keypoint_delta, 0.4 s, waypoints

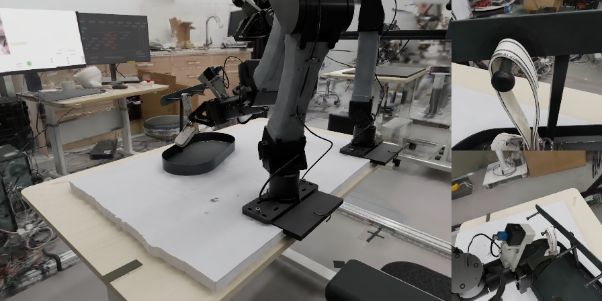R 45 -8 955, -65 37 -66, -61 26 75, 33. L -81 199 832, -89 28 35, 38 5 93, 43. Camera 327, 0 34 94, 100 0 0

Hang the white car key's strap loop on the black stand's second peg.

R500500500503499497497501503 L535480485501496505499500496
